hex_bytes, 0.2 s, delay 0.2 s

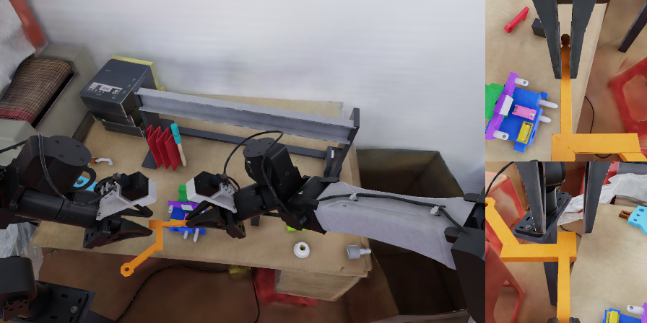R -94 521 237, -93 34 -17, -17 1 98, 8. L -175 499 223, 68 72 11, 16 -1 -99, 33. Camera 673, 0 81 58, 100 0 0

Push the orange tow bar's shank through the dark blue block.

800800800800800800FFF8017FC7F8800800800A42
